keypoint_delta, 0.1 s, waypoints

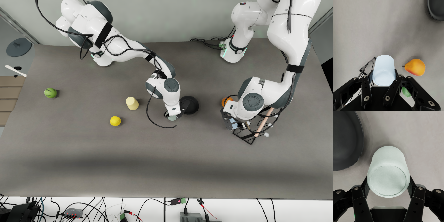R -6 876 310, -2 100 0, -51 -1 -86, 68. L 394 822 229, 25 96 7, -26 0 97, 68. Camera 936, -4 94 34, 100 4 0

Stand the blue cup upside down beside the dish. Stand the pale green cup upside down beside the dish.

R505501501485500463527501532 L500500499510499463490500541
